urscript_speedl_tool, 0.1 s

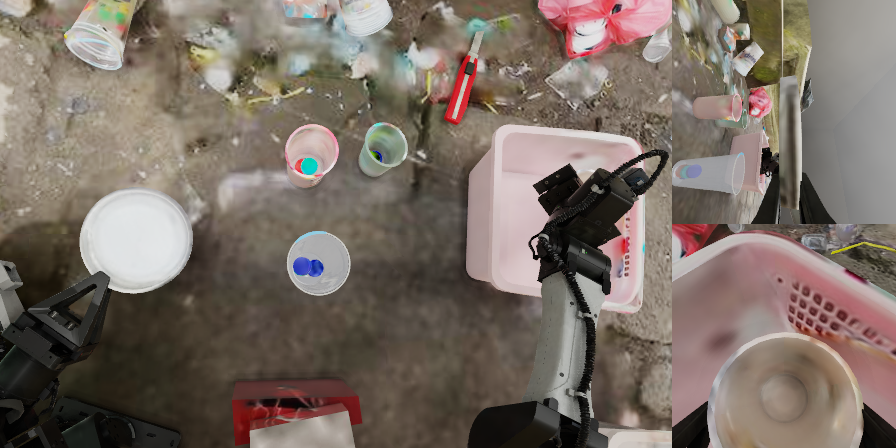R 557 736 168, 65 62 44, 58 -2 -82, 93. L -176 594 15, 57 0 82, -1 -100 1, 14. Camera 856, 16 98 15, 99 -17 0

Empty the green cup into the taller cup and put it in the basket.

speedl(in_tool([0.051, -0.068, -0.082, 0.32, 0.10, -0.14]), a=5) # right
rq_move(0) # right
speedl(in_tool([0.000, 0.000, 0.000, 0.00, 0.00, 0.00]), a=5) # left
rq_move(222) # left
